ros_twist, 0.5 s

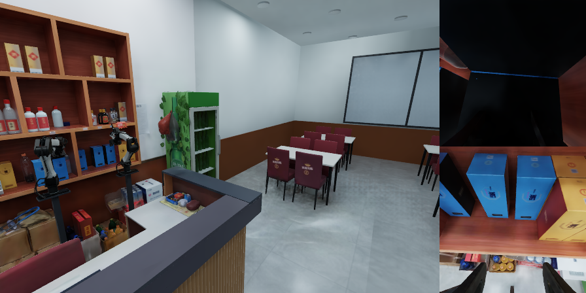R 249 -311 272, 80 3 -59, 3 -100 0, 62. L 359 173 219, 73 7 -68, 9 -100 0, 45. Camera -2008 660 786, 61 -76 -24, -78 -62 0

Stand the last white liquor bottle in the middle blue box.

right_twist: {linear: {x: 0.000, y: 0.000, z: 0.000}, angular: {x: 0.00, y: 0.00, z: 0.00}}
right_gripper: {position: 0.062}
left_twist: {linear: {x: -0.058, y: 0.022, z: 0.075}, angular: {x: 0.00, y: -0.15, z: -0.21}}
left_gripper: {position: 0.046}
